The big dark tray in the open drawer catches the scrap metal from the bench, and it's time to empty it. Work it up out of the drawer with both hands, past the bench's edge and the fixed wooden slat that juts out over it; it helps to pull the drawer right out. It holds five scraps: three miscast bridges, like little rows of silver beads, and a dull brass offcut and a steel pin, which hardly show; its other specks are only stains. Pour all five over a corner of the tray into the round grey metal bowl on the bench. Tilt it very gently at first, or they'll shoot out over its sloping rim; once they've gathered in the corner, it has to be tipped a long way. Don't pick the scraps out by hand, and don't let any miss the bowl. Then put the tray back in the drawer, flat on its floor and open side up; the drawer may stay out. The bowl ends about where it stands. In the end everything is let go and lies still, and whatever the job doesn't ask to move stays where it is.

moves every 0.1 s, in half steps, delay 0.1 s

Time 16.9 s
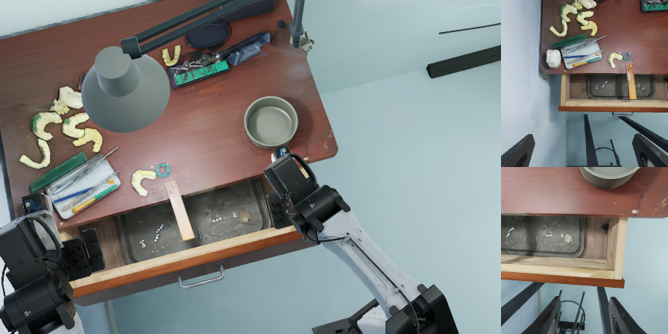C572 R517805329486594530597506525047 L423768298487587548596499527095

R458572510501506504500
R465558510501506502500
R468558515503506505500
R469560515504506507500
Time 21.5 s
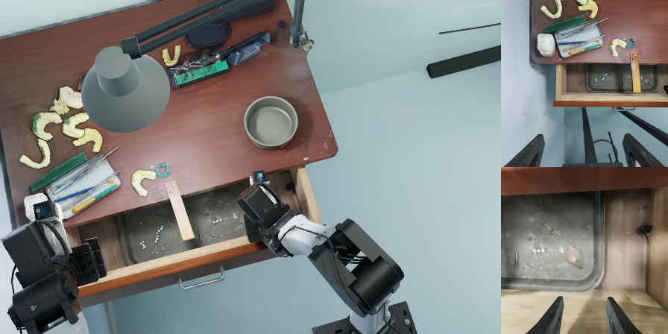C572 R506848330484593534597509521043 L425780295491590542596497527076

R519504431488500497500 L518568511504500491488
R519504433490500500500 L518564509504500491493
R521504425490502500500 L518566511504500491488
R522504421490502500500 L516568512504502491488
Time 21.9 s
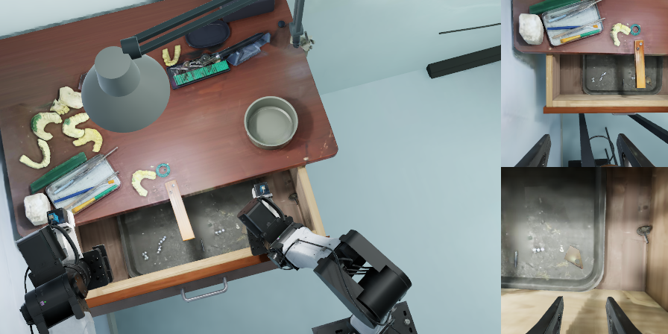C572 R508848323484593534597508522043 L428793294495592539596494527062

R521504425490502500500 L516566510504502491493
R521504423490502500500 L516570510502502490489
R521502423490504500500 L516570512502502490489
R518502426490504500500 L514566512502502490494
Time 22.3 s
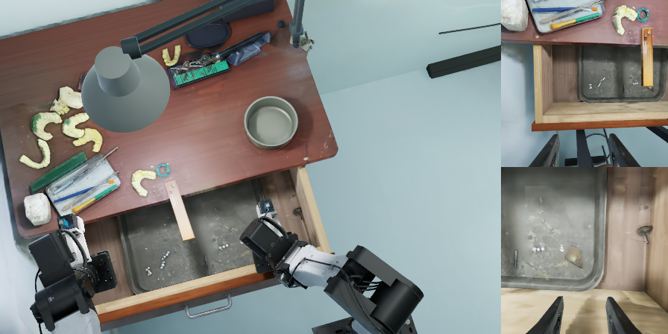C572 R510847313484593534597508522043 L430805293499593536596490526045

R518502426490504500500 L514570512500502490500
R517502430489504501500 L514578512501500488500
R515502438491504502500 L512576511499500487500
R513502446489504501500 L512576509500500490500
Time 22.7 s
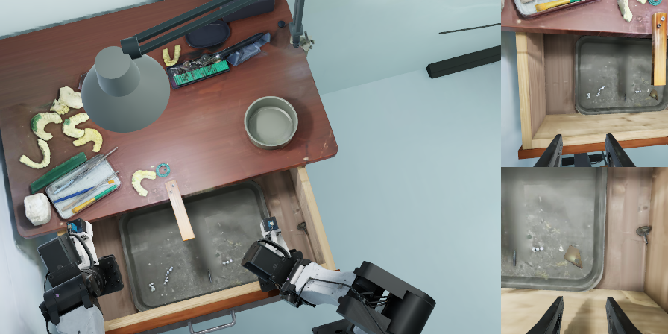C572 R512848304485593534597507523043 L432817293504594534596487526042

R511502455489506501500 L507566512504500493500
R509500463491506502500 L507562512505500495500
R508500467491504502500 L507552512505500495500
R505500470491502502500 L505542512505500497500
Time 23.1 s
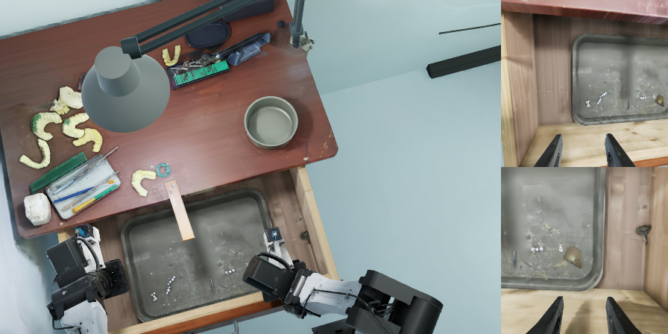C572 R514848299486593534597507522043 L433828293506594532595485526042

R504500474491502502500 L506534510505500497500
R503500478491502502500 L506528508
R503500480493502502500 L507524506
R503500480493500504500 L507524504
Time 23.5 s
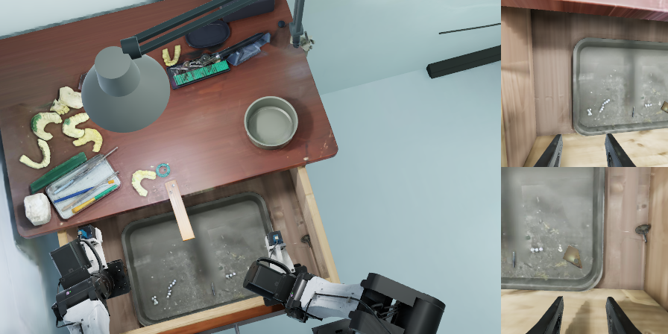C572 R514848297486593534598507521043 L432833294506594534595485526042

R503500480491500502500 L510524502
R503500480491500502500 L511524499
R503502480491500502500 L511522499
R503502480491498502500 L511516499
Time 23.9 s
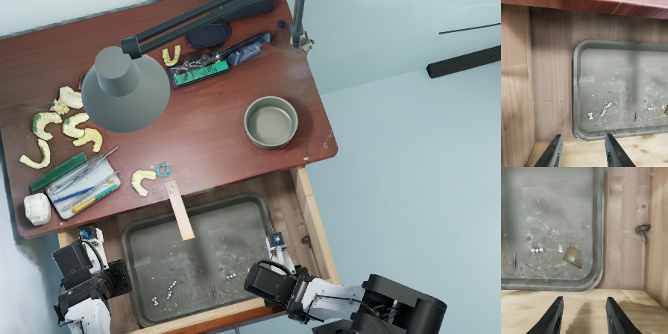C572 R515847297486593534598507520043 L432836294505594535595485526042

R502500482491498502500 L511512499
R502500484491498502500 L511508499
R502502484491500502500 L511508497
R500502484491498502500 L512510495499502494500
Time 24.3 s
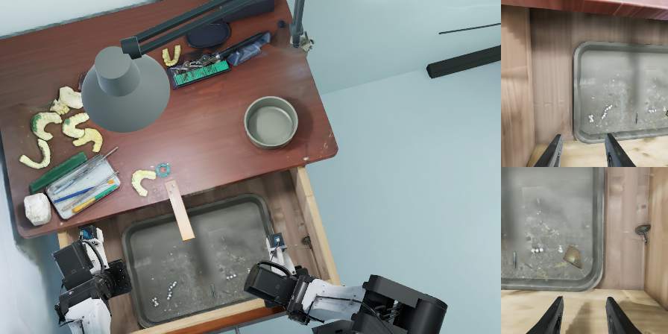C572 R515847297486593534598507520043 L432837295505593535595485526042

R502502484491498502500 L512510495498502493500
R502502484491498502500 L512508495
R502502484491498502500 L507504498
R502502484491498502500 L505500497
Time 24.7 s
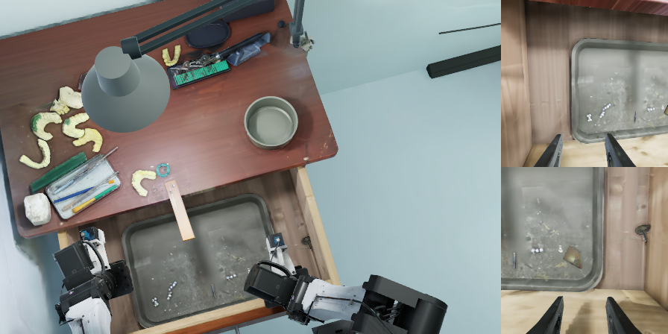C572 R515847297486593534598507520043 L433838294507593535595483526042

R500502484491498502500
R502502484491498502500
R502502484491498502500
R500502484491498502500
R498508508491498504500 L502528499
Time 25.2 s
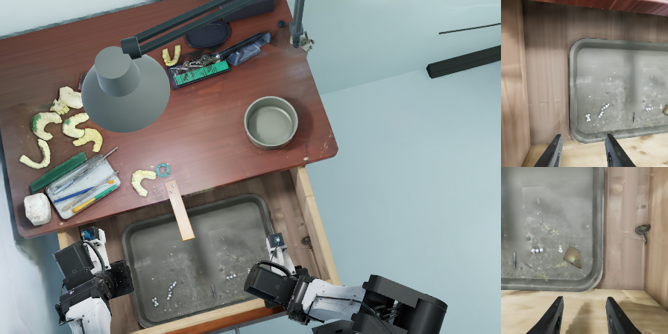C572 R515847297486593534598507520043 L434838294508593535595483525042

R496516532490498506500 L504554501
R491526553489496510500 L503578505
R479528569493492513500 L497584514
R464516561498488518500 L489560526511498507500
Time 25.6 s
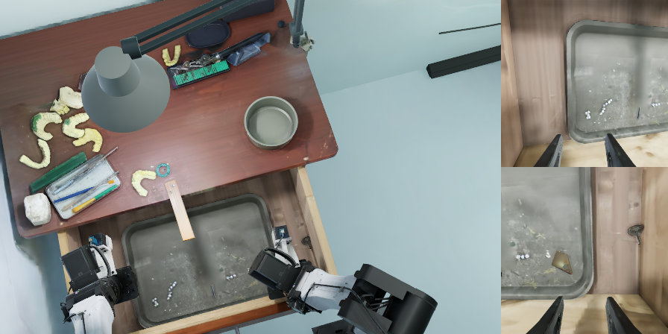C572 R518852301490595529599506516043 L436847291511595529595481526042

R451512566503486521500 L486554534515498508500
R445506573508486525500 L483548537516498510500
R437502587516488527500 L484550533513498507500
R434488591520490528500 L485538527511498507500
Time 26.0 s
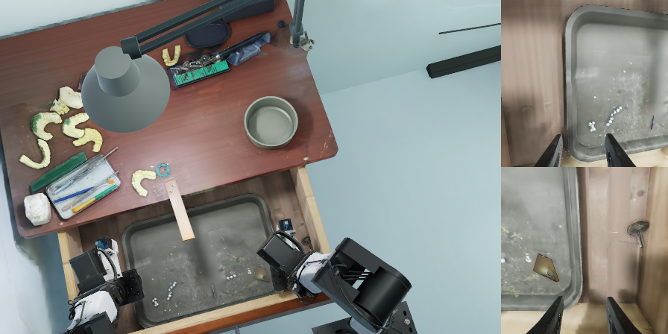C572 R521860303491598519599506516043 L437858291511595530595481526042

R433484588524488529500 L485528527513498507500
R436484585524490527500 L486522525513498507500
R443488579523490522500 L489524520509498506500
R446486575522492520500 L490520516507498506500
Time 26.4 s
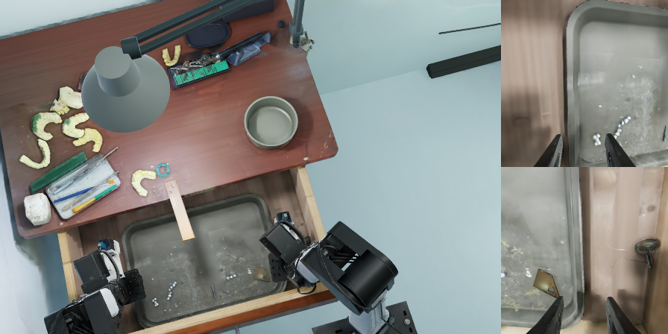C572 R520863308486598518598511517043 L436864293510594532595481525042

R446482575524492520500 L490518516507498506500
R448480576524494520500 L490516514505498505500
R451482574524494518500 L491518512505498505500
R451482572522496518500 L491518510503498505500
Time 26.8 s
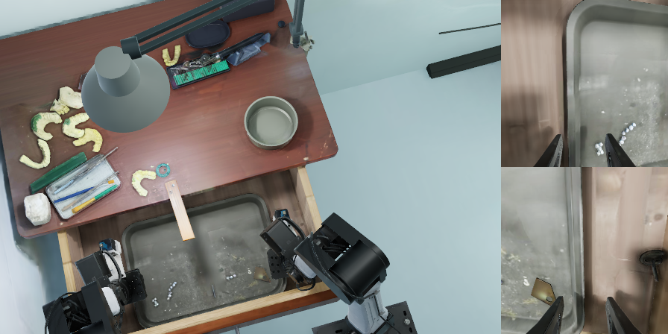C572 R519866310485597517598512518043 L436867294510594533595481525042

R452478570522496518500 L489512510503498505500
R453474567523496516500 L490506508503498505500
R456472563523494516500 L489502510503498505500
R456472561523494516500 L490502508
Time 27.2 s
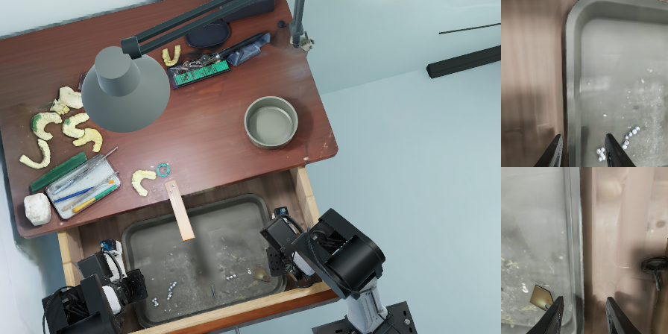C572 R518867311484597518598513518043 L436869294510594533595481525042

R458474560523496516500 L492502506
R458474560523496516500 L492502506
R462476552519496513500 L493502504
R472480538514498510500 L493502504
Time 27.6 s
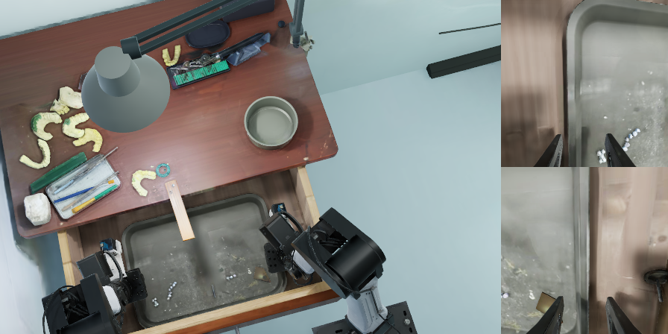C572 R516865315481596522597515520043 L436869294509594534595482525042

R485488521509498506500 L495500503
R494492509 L495500503
R500496502 L497498503
hold
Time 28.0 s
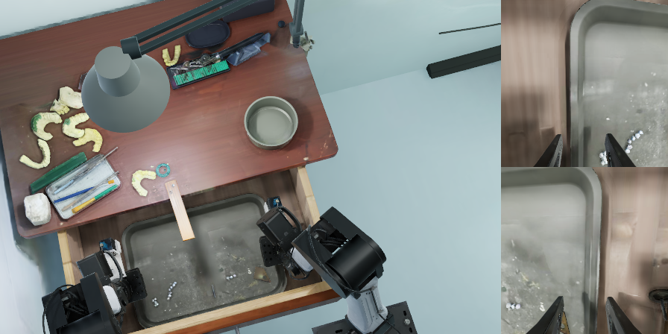C572 R513864319477594526596517522043 L435870295508594534595483526042

hold
hold
hold
hold
hold
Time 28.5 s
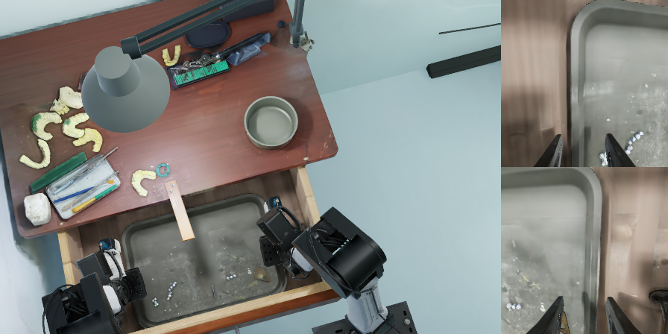C572 R513864319477594526596518522043 L435870295507594534595483526042

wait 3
R501510506 L500510500
R499520514 L498520501
R499528514 L498530501
R496536509 L497530503
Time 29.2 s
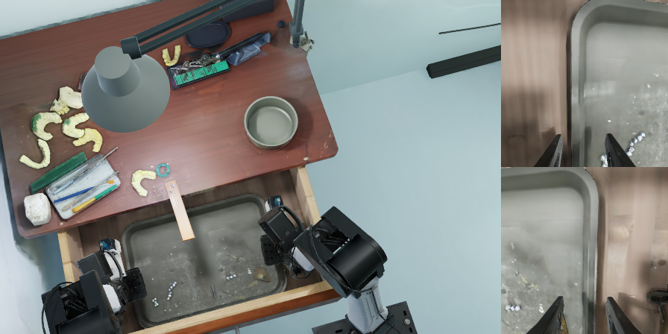C572 R514864319477594527596518521043 L435871295508594533595483526042

R493532504 L496524507
R492528506 L493518511506502501500
R490524508 L493516511506502501500
R490522508 L496514507
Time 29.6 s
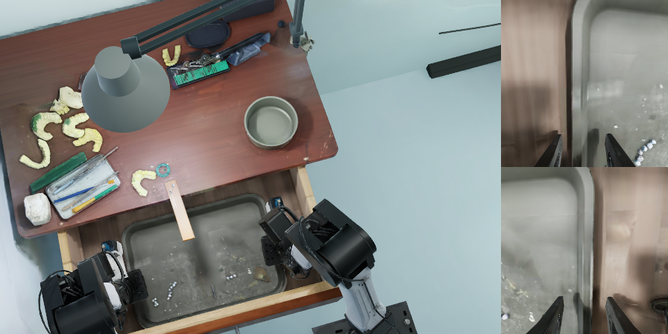C572 R514868320478594526596517521043 L435876294508594533595483526042

R492520506502500500495 L499514506504502501495
R493520504500500500495 L499512504504502501495
R495520503500500500492 L499510504504502501492
R496518501500500500493 L500508502504502501494
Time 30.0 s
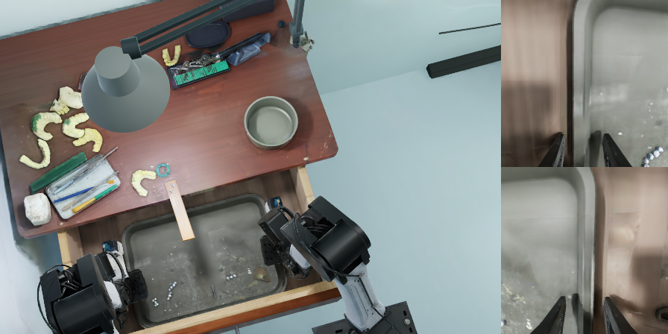C572 R514870320477594527596518521037 L435878295508594533595483526037

R496514501500500500492 L500504502504502501492
R498512500498500500492 L500504500502500500492
R498512500498500500492 L500502498500500500492
R499514498499500498492 L501504496500500500492
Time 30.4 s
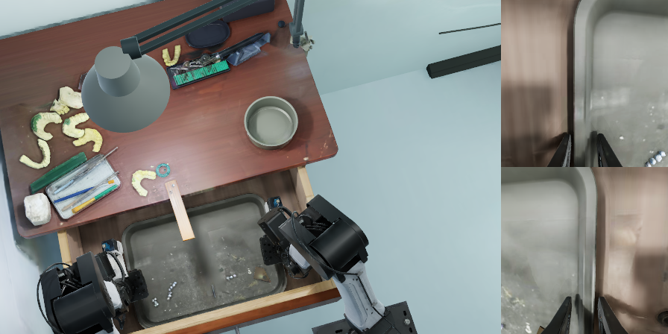C572 R513871321477593528596518521026 L434878296507594535595483526025

R499510498499500498492 L501504494500500500492
R500506500498500500492 L501504496500500500492
R498502501500500500492 L501502494500502500492
R500502500500500500493 L503500495499502498493
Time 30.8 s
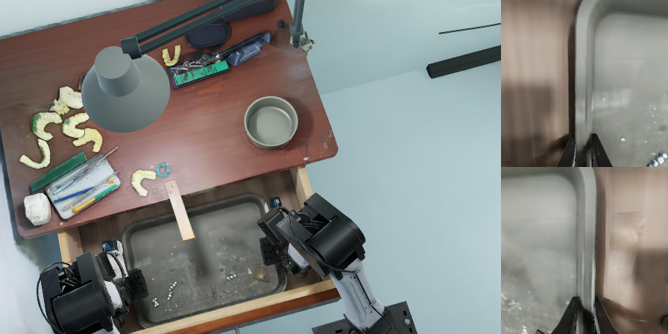C572 R513872320477594527596517521016 L434878296507593535595483526015

R500502500500500500495 L503500495499502498495
R500502500500500500495 L505500495499502498495
R500502500500500500506 L505500495499502498506
L503500495
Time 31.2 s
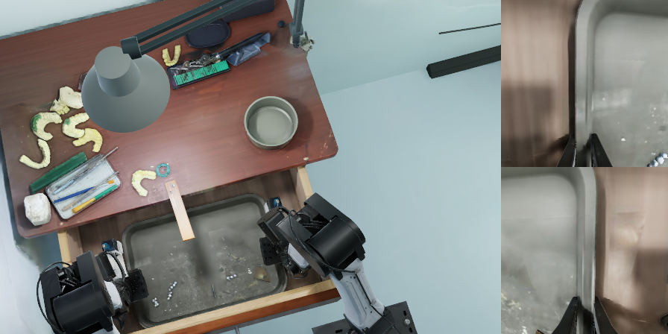C572 R513872320477594527596517521015 L434878296507593535595483526015

L503500495
L505500495
L505502495
L505502495
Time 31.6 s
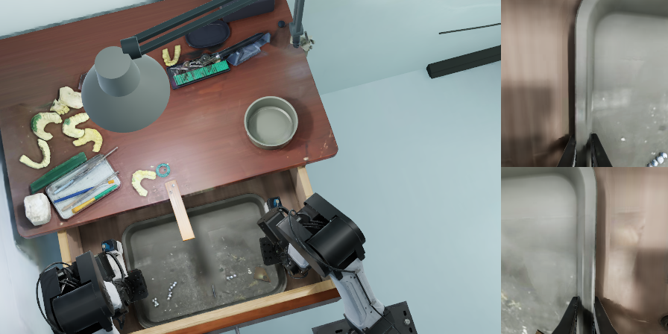C572 R513872320477594527596518521015 L434878296507593535595483525015

L505502497
L503502495
L503502497
L503500497
L503500497
R503492505498500500490 L500492502500502500490
R506484508 L495484503
R507468514496500499490 L497466512496502499490
R506452518495498497490 L497452520494502499490
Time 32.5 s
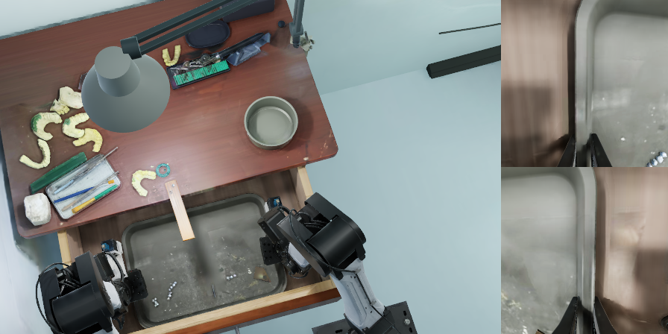C572 R513872321477594526596518521015 L434878296508593535595482525015

R511430523493500496490 L500434527490502500490
R513414530491500494490 L503424530487500501490
R523406524490500491490 L512416526485500501490
R527404515488498491490 L517416515484500500490
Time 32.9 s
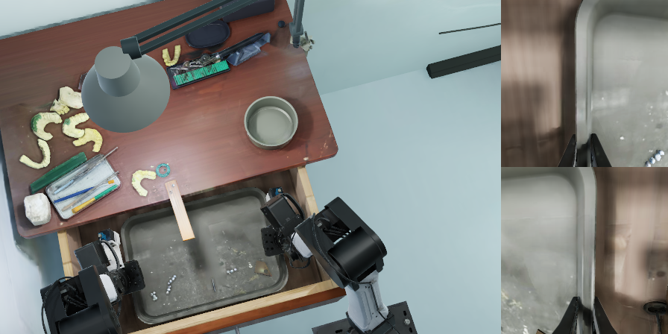C572 R514863324477595521596520519015 L435868300511594531595480525014

R537410499486498490490 L528420497480500499490
R546414489484498490490 L536424488480500499490
R552418480486498490490 L542430480484500500490
R557420477490498489490 L547434477487500501490
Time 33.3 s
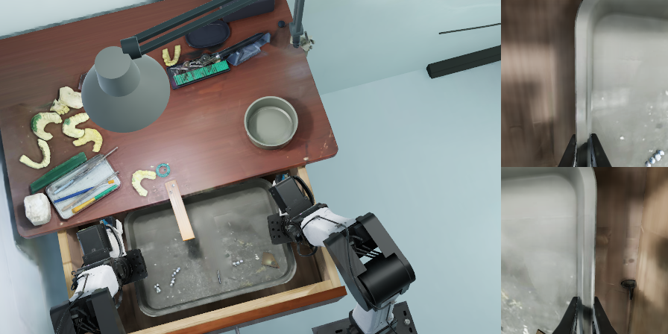C572 R519851326479597514597518518015 L440856301514596525594479527014

R560424474496498491490 L550440473492500500490
R564426475498498491490 L553444476
R567432477502498490490 L559452478498500501490
R574438477504496491490 L565462477500500500490
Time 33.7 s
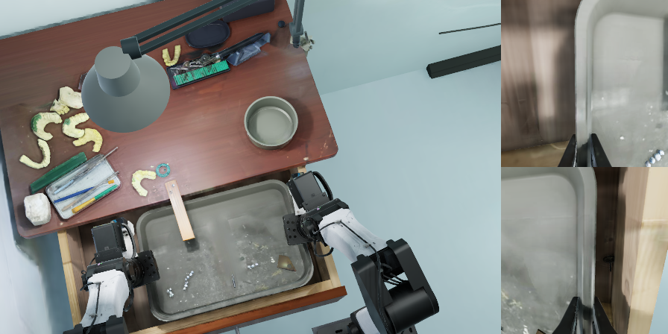C572 R527840322482598511597516517015 L449847297517596521594478527014

R579446482505496489490 L570474482502500500490
R581452487507496489490 L573482487502498499490
R583458498509496490490 L575490498504498499490
R582462508511496490490 L576494509508498500490
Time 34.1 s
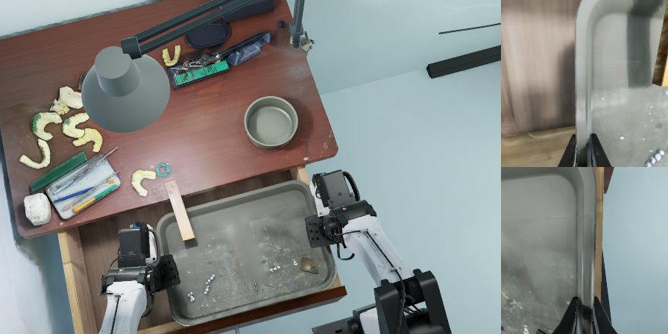C572 R539833320486598510598513517015 L461843295520596521593474527014

R580464520515494489490 L576498519510498500490
R577466529519494490490 L573500528514496501490
R574458541523494491490 L570496542518496500490
R573452553527494490490 L570494550520496501490
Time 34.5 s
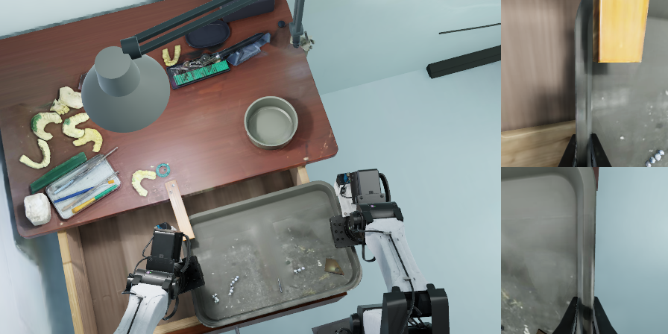C572 R552831319488599510598510516015 L474844294524595521592471527014

R563432563531492491490 L561474560526496502490
R555418569536492495490 L553454569530496505490
R540396572542492498490 L535424577537496509490
R527382573545492501490 L522406578538496512490
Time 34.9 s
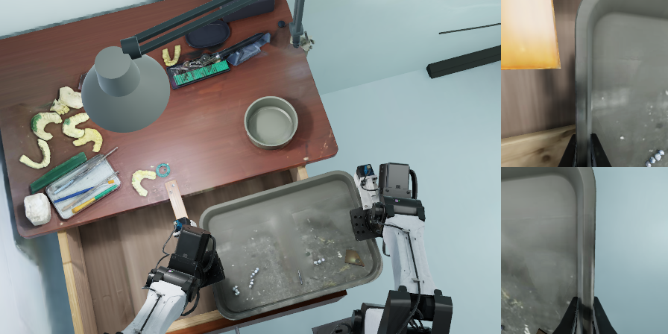C572 R562826324490598517598507518015 L485842300526592528591467526014

R512370569547492503490 L505386573542494514490
R501364564548492506490 L491372568541494518490
R496382550542494506490 L485388552535494517490
R494402540536494505490 L486408542529494517490
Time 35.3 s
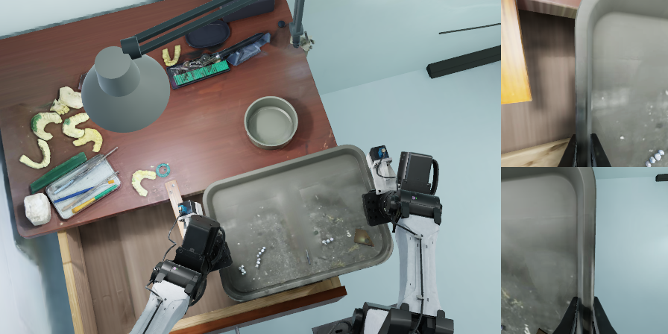C572 R564811332487594533598507520015 L487829309523587543591466522014

R496426526527496500490 L489438528522496512490
R495438519523496498490 L491456520518496511490
R496440516524498496490 L491464518517496508490
R499438514526498494490 L491464518519496507490
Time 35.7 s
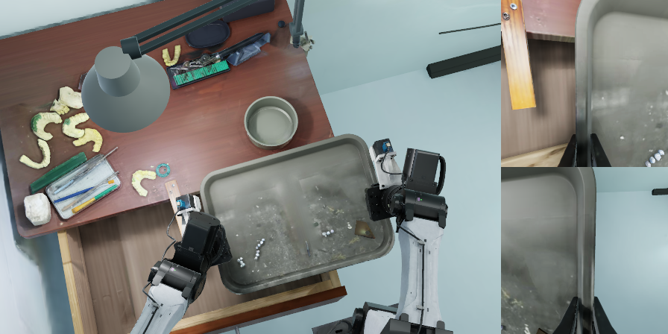C572 R564805334485591538597508521015 L486823312521585548592466520014

R501438515526498494490 L491466518519496507490
R499438514527498492490 L491468518521496505490
R499438514527498492490 L491470518521496505490
R499438514527498492490 L491472518521496505490
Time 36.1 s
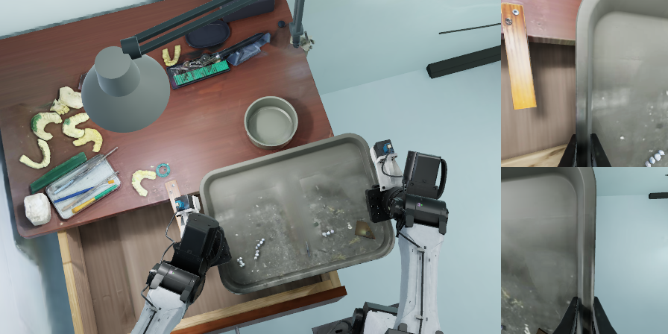C572 R564802333485590541598506521015 L486821312521584550592465519014

R501438515525498492490 L491470518519496505490
R499438514525498492490 L491472518519496505490
R501438515527498492490 L491470518521496505490
R499440512529498493490 L491470518523496506490
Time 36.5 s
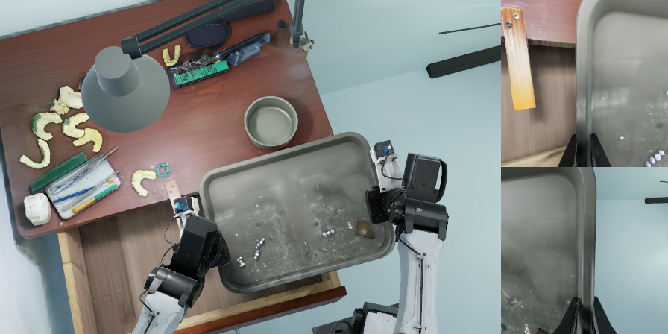C572 R564800333486589543598504522015 L486820312522582553591463518014

R501440511530498495490 L492466517525496508490
R501442511532498496490 L492464517527494509490
R501444511533498498490 L490464516528494511490
R500448508533496498490 L490464514528494511490
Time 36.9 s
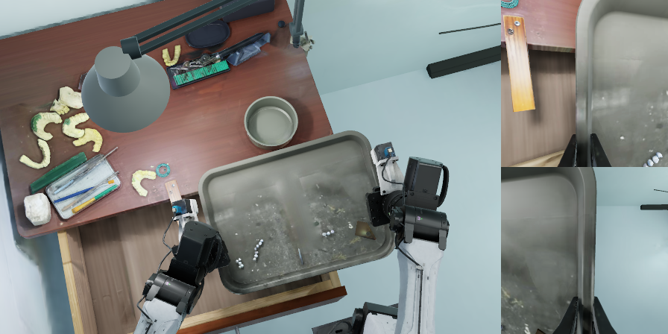C572 R563796332487587548597502522014 L486819312523579557591462517014

R500456510529496499490 L490470516524494512490
R497462514525496498490 L490474516520494511490
R498466518521496497490 L489476518518494511490
R498468518521498497490 L487478517516494510490
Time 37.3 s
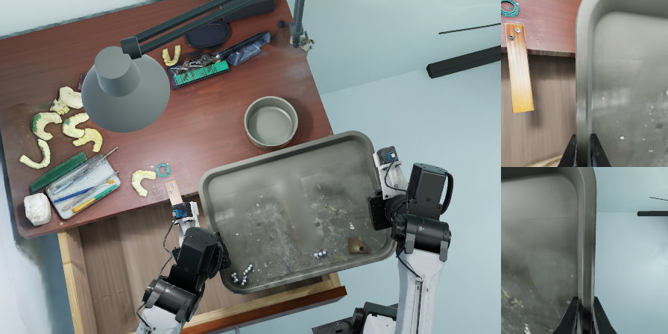C572 R564794331487584552597502522014 L487817312523576561591461515014

R498468518521498499490 L487478517516494510490
R498468518521498499490 L487478517516494512490
R500470516519498498490 L490480516514496510490
R501478513513500497490 L490486514510496509490
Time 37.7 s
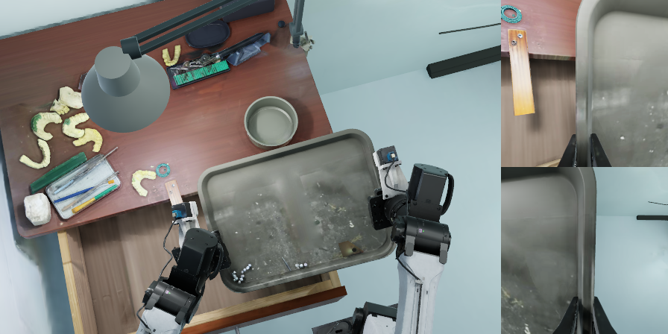C572 R563792332486582555597501523014 L486816313521574564591462515014

R502488509509500498490 L492492508504498507490
R504494507 L493498504502498507490
R505498503 L494500501
R505498503 L494500501
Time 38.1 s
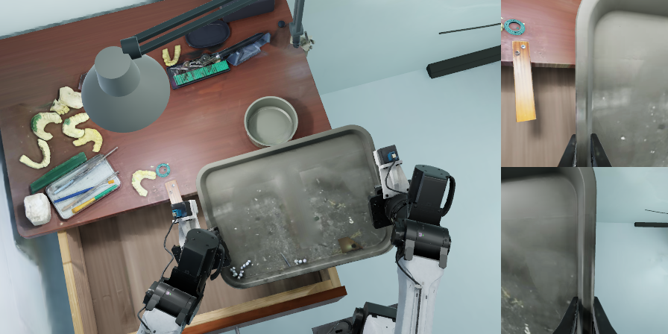C572 R563791333485579559597500524014 L486815314519572567592463514014

R506498501 L494502499
R504500501 L494502499
R504498501 L496502499
L496502499
L496502499
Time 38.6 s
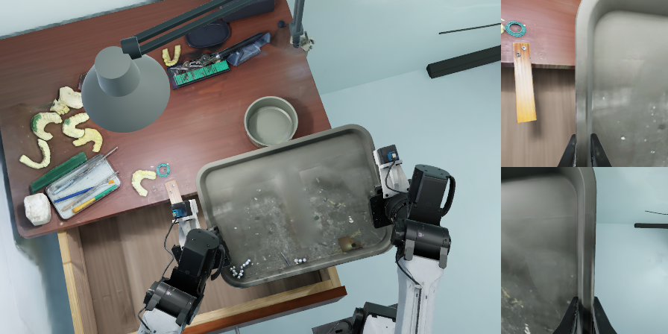C572 R563790333485579559597500524014 L486815315518572567592463514014

L496502499
L496502499
L496504499
L496504499
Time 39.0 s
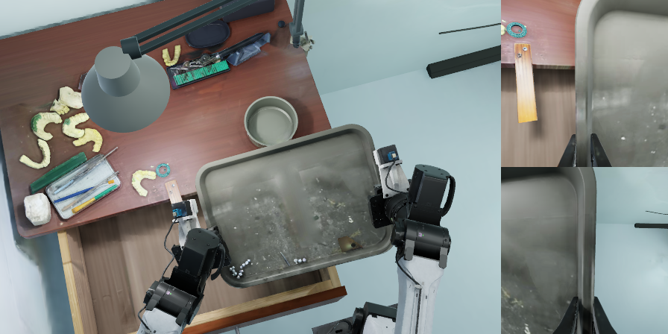C572 R563790333485579559597501524014 L485814315518572567592464514015

L498504500
L498504500
L498504500
L498504500
R502496500 L500502502
R502492499503502497490 L501500502502500500490
R506488501505502497490 L504496509504502499490
R507486504507502498490 L505496514506502499490
R512484509507504496490 L509496521507502498490
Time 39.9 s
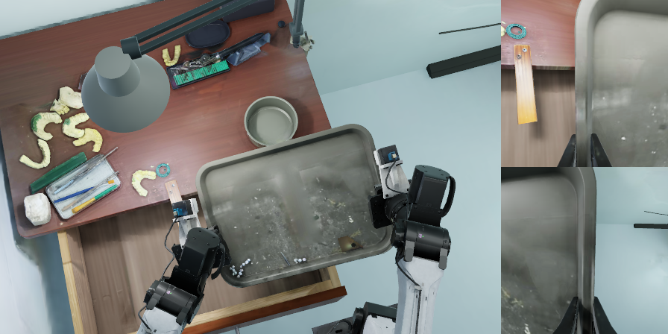C572 R563790333485579560597500523014 L486814315518572567592464513015

R513484514507504496490 L512494528507504498490
R514482518507504498490 L514490536507504496490
R517480523507504498490 L517488541507506496490
R519480530505506497490 L521486547506508493490
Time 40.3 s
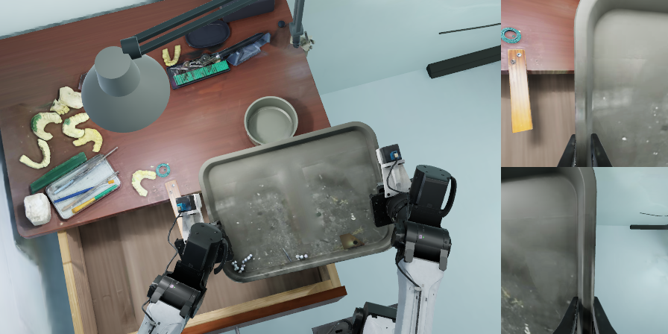C572 R564789334488578562598498521014 L487815318518571568593465512015

R520480534505506497490 L522488551506510493490
R522482534503506497490 L524488553504510491490
R522482534503506497490 L526488554504510491490
R524482535503506497490 L527488556504510491490
